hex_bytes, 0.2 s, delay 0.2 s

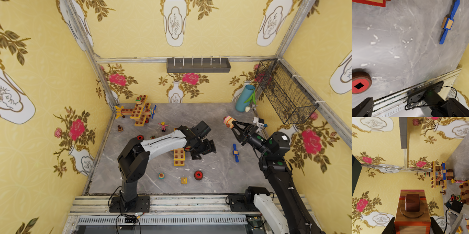R 265 553 414, -66 -2 75, 4 100 7, 30. L 159 735 355, 55 84 -4, 83 -54 14, 83. Camera 882, -1 76 65, 100 2 0

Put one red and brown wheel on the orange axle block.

800800800800800800FFF74975888697C8078E50F0
